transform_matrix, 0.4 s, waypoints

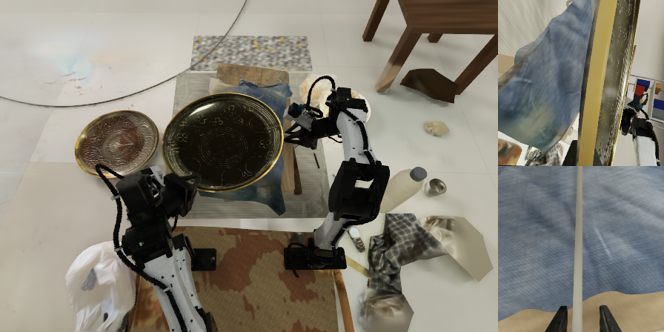R 345 -124 278, 16 78 -61, 97 -23 -4, 25. L 159 142 361, 77 -49 -42, 39 -18 91, 6. Camera -148 18 1016, 46 -2 -89, -1 -100 1
right matrix: 0.174 0.971 0.162 0.345 0.582 -0.234 0.779 -0.124 0.795 -0.042 -0.606 0.278; gripper: 0.025
left matrix: 0.516 0.385 0.765 0.159 0.855 -0.176 -0.488 0.142 -0.053 0.906 -0.420 0.361; gripper: 0.006

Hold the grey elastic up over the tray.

right matrix: 0.148 0.971 0.186 0.344 0.589 -0.237 0.772 -0.123 0.794 -0.005 -0.607 0.288; gripper: 0.006
left matrix: 0.508 0.360 0.782 0.162 0.861 -0.189 -0.472 0.144 -0.022 0.914 -0.406 0.365; gripper: 0.000
